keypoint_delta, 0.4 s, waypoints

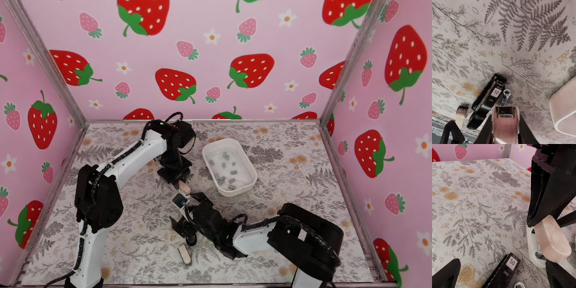R -114 783 377, -65 39 65, 63 -20 75, 95. L -130 766 457, 10 99 -12, 70 2 71, 27. Camera 885, 0 77 64, 100 0 0

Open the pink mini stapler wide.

R500491499498496499497497500 L500499500495499494509500509
